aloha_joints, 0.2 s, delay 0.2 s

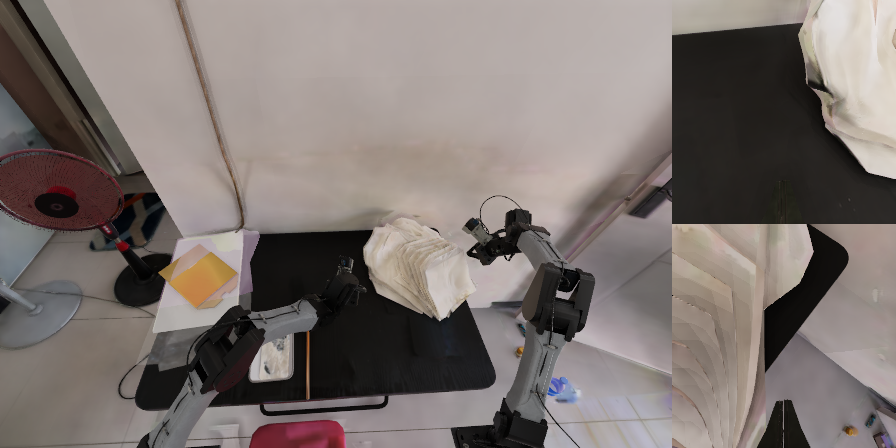R joints -20 132 111 -49 -28 -52, 521 -493 90, 45 34 -83, 60 -80 0, 3. L joints -51 138 99 1 -22 -24, 441 -61 63, 75 -34 -56, -34 -93 11, 1. Camera -74 16 894, 69 -5 -73, -6 -100 1
[-0.895, 2.404, 1.729, 0.024, -0.379, -0.411, 0.02, -0.342, 2.306, 1.946, -0.856, -0.493, -0.906, 0.03]

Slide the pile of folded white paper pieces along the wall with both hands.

[-0.880, 2.665, 2.049, 0.117, -0.378, -0.204, 0.01, -0.342, 2.306, 1.946, -0.856, -0.493, -0.906, 0.01]
